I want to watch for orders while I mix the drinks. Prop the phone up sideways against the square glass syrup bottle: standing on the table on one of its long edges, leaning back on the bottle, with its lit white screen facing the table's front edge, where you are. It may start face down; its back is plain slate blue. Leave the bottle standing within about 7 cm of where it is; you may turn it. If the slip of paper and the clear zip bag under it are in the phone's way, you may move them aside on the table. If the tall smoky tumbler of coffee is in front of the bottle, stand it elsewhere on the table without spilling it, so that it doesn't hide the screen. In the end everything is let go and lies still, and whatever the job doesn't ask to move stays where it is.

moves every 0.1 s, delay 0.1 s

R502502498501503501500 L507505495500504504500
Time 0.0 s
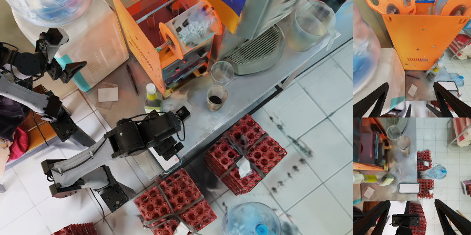C575 R495762311534591525563498422092 L428735366570546555561502421092

R503504496502506503500 L513510489501507508500
R506506492503510504500 L522517481501513513500
R508508490505513506500 L529522476502516517500
R509509490506515507493 L531524473502519519500
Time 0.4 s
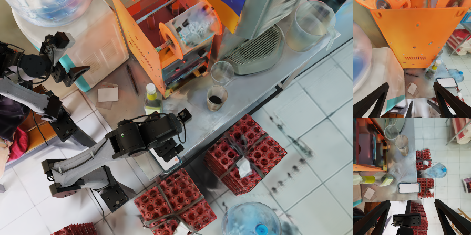C575 R496762309533591524559499419092 L432738363570551550556506417092

R509510491507515507493 L531525471502520519500
R507506496506511505500 L520516479501515513500
R507506495507511505500 L519514479501515512500
R509505495507512504500 L521515476501516512500
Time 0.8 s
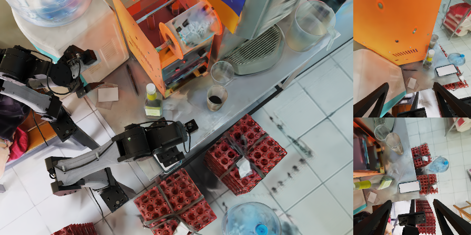C575 R498765306531593522548505412086 L442746356565564541540517410092

R508505495506511504500 L516510480501514509500
R508506495507511504492 L519511477500515510500
R509507494508512505492 L522512475500517510500
R508506495507511504500 L519508477500515508500
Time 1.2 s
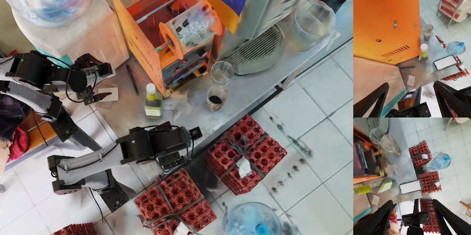C575 R499767304529593523538511408080 L448752351560573534526523406092

R509506495507512504500 L521512475500516509500
R509506495507513504500 L523513473500516509500
R509506494507512504500 L522510476499515508500
R509507493507513505491 L524514474499515509500
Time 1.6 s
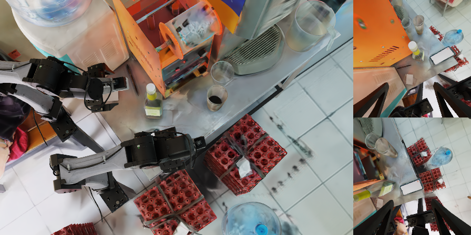C575 R501769301528593523526516405078 L454758346553580527510526404092

R509507492507514505491 L525515472499516509500
R508507493507513504500 L523513474499515507500
R508507492507514504495 L524516473499516508500
R509508491508514505495 L524518472499517509500
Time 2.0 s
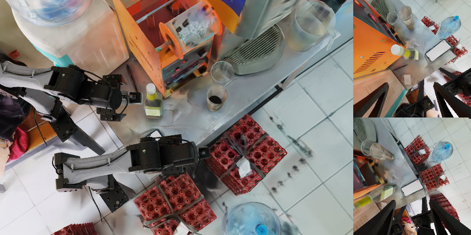C575 R504771298527593524513521403069 L461766340545587521495526404092

R509506492508513504500 L523516474499516507500
R509508491508514505494 L523520473499516508500
R509508491508515505494 L523522473498517509500
R508508491507514505500 L522520474498516508500
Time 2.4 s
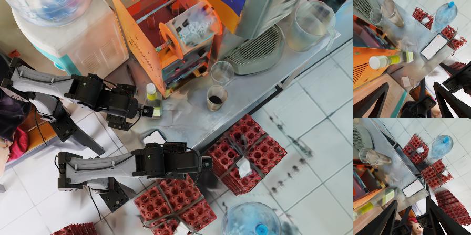C575 R506773295526593525499526403061 L467773334537591516480525405092

R508509490507514505494 L522524473498517509500
R508509490508515505494 L521525473498517509500
R508508490508514505500 L520523474498516508500
R508509489508515505494 L520527474498517509500
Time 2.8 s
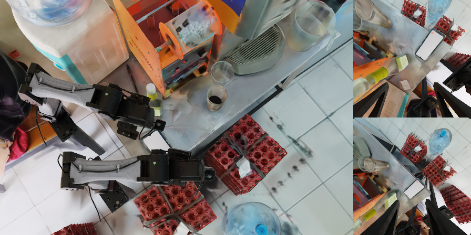C575 R508775291525593525484530406055 L474783329528595512465522409092

R508509489508515505494 L519529474498518509500
R507509490507514504500 L518528475498517509500
R508509490507514504500 L516531475498518509500
R508509489507514505500 L515532475498519509500
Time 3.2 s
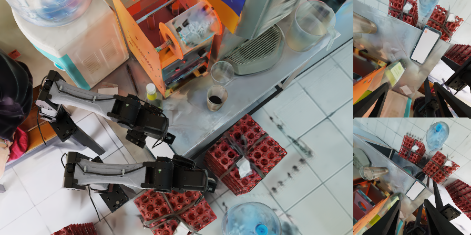C575 R510777287524593526470533411049 L480793324519598509451517415092

R508509489507514505500 L513530476497518509500
R507510489507514505500 L513533477497518509500
R506509489507514504500 L512535477497518508500
R506509489507514504500 L511537477497518508500
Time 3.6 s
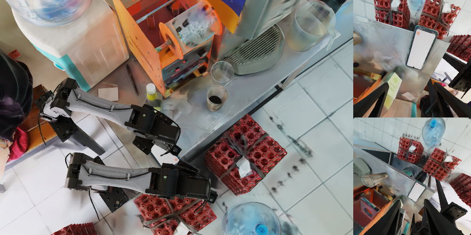C575 R512780283524593527457535417049 L485804320510599506438511423092

R506510489507513505500 L509538479496517507500
R506510490507512505500 L507536481496515506500
R505509491506511504500 L505532484496513505500
R504507493506509503500 L502529485497511505500
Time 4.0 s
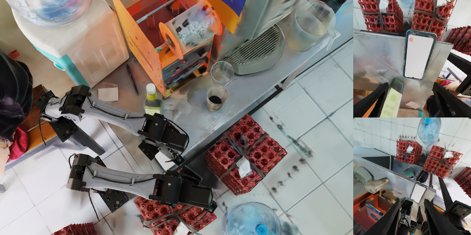C575 R514782279523593528447536423049 L488814316505600504428507431092

R503505496505507503500 L499526487498509505500
R503505496504506503500 L496524489498507505500
R503505497504506502500 L494522491498506505500
R502504497504505502500 L493522492498505506500
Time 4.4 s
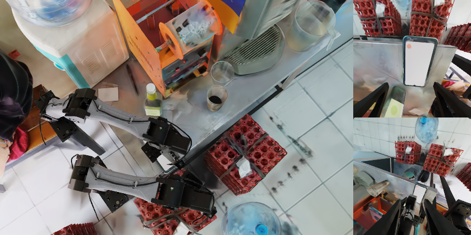C575 R515784277523593529440537428049 L491821314505600502424506436092

R502504497504505502500 L492522493499504506500
R501504498504504502500 L492521493499503506500
R501504498504504502500 L491520493499503506500
R501504498503504502500 L491520493499504505500
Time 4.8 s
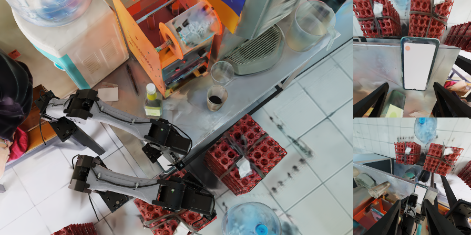C575 R516784276523593529438537431049 L491824314505600502423505437092

R501504499503504502500 L491518493499503505500
R501504499503503502500 L491515493499503505500
R501504499503502502500 L492511493499503505500
R501504499503502502500 L492511494499503505500
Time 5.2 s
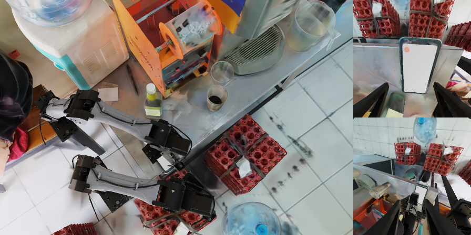C575 R516784276523593529437537432049 L491826314505600502422505437092

R500503500503502501500 L491511494499503506500
R500502501503502501500 L491511494499503506500
L491509495499502505500
L493504496499502503500
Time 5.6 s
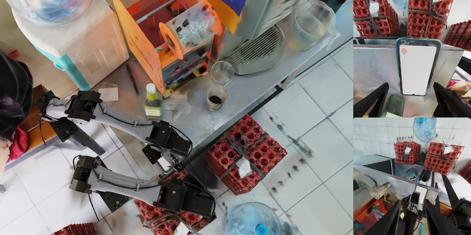C575 R516785275523593530435538433049 L490828313503600501421503438092

L495500499
L496499501
L497499502
L497499502
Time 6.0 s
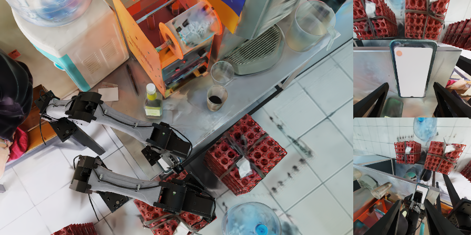C575 R516785276523592531435538435049 L490829312501600500420501440092

L497499502
L498498502
L499497501
L500497501
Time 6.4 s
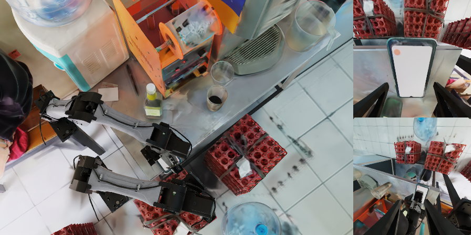C575 R516785276523592531435538435049 L489830312500600500420500440092

L501497501
L501497501
L501496501
L501496500
L501496500
L501496500
L501497500
L501497500
L501497500
L502497500
L501500500
L501503500
L501504500
L503506500
L505507499
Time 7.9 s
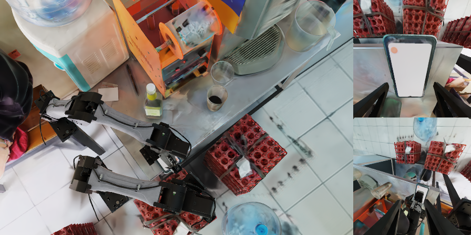C575 R516785276523592531435538435049 L487831312498600501420499440092

L506507499
L507508498
L508510498
L508509498
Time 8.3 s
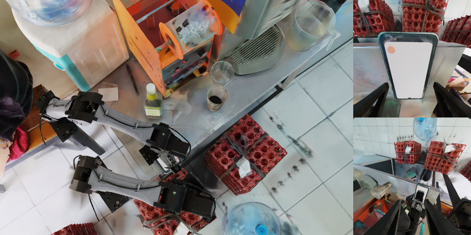C575 R516785276523592531435538435049 L487832313498600501420499440092

L508510498
L507512498
L507512498
L507513498
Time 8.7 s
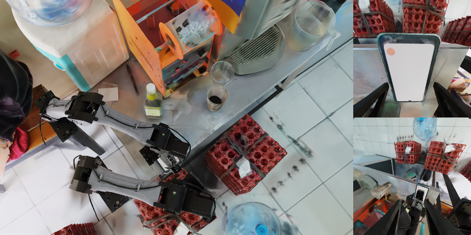C575 R516785276523592531435538435049 L487834313498600501420499440092

L507514498
L507514498
L506516499
L506516499
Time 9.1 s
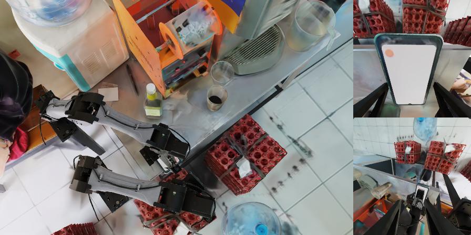C575 R516785276523592531435538435049 L487835313499600501420500440092

L505517499
L505518499
L506518499
L506518499
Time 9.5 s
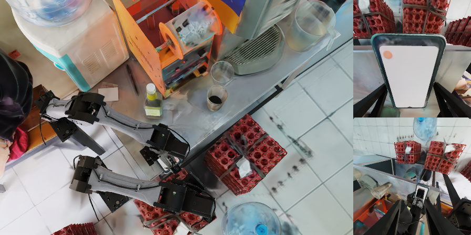C575 R516785276523592531435538435049 L487836313500600501420500440092

L505519499
L505521499
L504522499
L504522499
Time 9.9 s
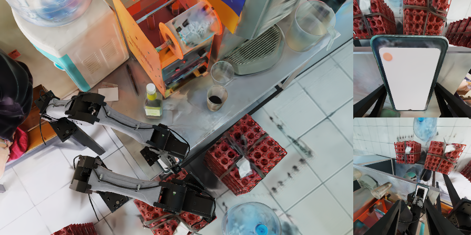C575 R516785276523592531435538435049 L488837312501600500420501440092

L503524499
L500500500500500500500
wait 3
L500501500500500500478
L500501500500500500478
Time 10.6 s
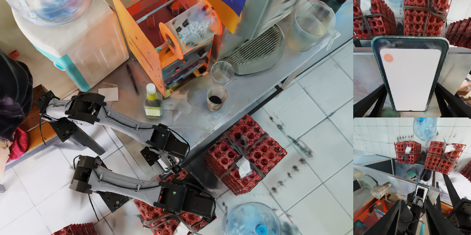C575 R516785276523592531435538435049 L488837312501600500420501440092

L500501500500500500488
L501501500500500500488
L501501500500500500488
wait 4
L502487499
L504474499501499501490
R499501506501503503500 L507467501501502497490
R499501511503505506500 L511466502501504492490
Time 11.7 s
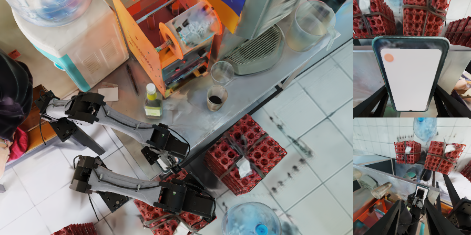C575 R516785276523592531435538435049 L488834312501600500420501440083

R498502515504508508500 L510475507502508487490
R497502517505509509500 L513475510503511481490
R495499517505509508500 L519476511504512476490
R494498517506510509500 L528478510505512471490
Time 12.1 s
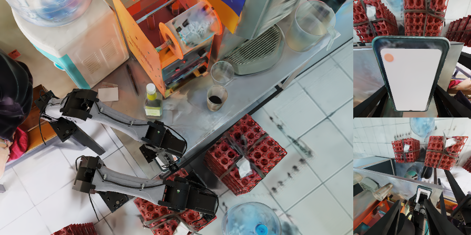C575 R517787278520592533428536441049 L487830314506600500416505445083

R493499517507510510500 L533480508505512469490
R492500518508510510500 L536480508505512467490
R491500520509510510500 L538478506505512466490
R490499521510510511500 L540475505505512465490
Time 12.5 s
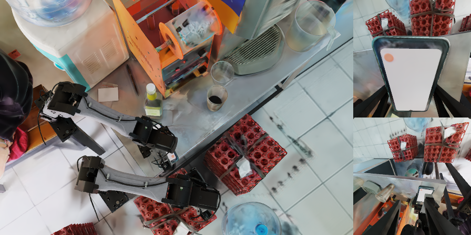C575 R516789281516592535420532450049 L488829317524597501413523456083

R489501523510510512500 L542472505505511463490
R488503524511510513500 L542470505505510462490
R487504524511511514500 L542468505505509462490
R485505524511511515500 L542465505505508461490
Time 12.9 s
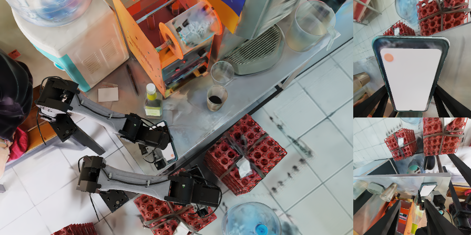C575 R516789284513591540413529461049 L491830319544590500415542469083

R484505524511511516500 L542462505505507460490
R484505524511511516500 L541458506505506459490
R483505524511512516500 L539458505505506459490
R483505524511512516500 L538457506504505459490
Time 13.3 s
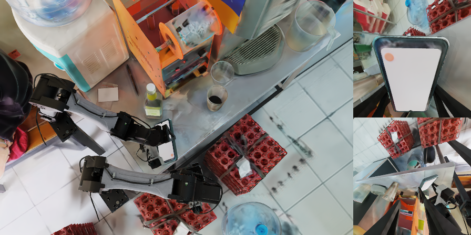C575 R515792288508589545406522473049 L494829320564577499424562481083

R483504524511512517500 L536456507504505459490
R485503524511512516500 L535455508504504459490
R485503523511512517500 L533453508504503459490
R485503522510511516500 L532453506504503459490
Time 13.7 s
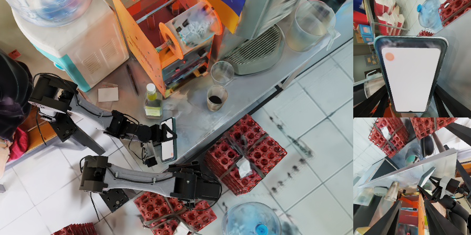C575 R513794292504586551402514484049 L497828322578562496438577490083

R487501519508509513500 L528457505502501465490
R488501518508508512500 L524459505502500468490
R489500517508508512500 L522457506501500469490
R489500517508508512500 L519458506502500468490
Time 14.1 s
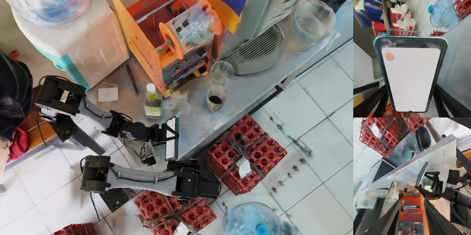C575 R511796295500583556400503496049 L501824322590543493457590498083

R491499515506506510500 L516463507501499473490
R491499515506505509500 L513463506500499473490
R491500515506505509500 L512461505500500473490
R492499513506504508500 L511463505499499475490
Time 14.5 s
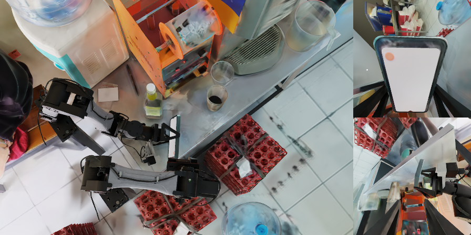C575 R510797297498581559400496502049 L502823323595532492469595503083

R494498512505502506500 L510465506498498479490
R495497510504501504500 L509466504497498482490
R495497509504501503500 L508467504497498484490
R495497509503500503500 L507471505497498485490
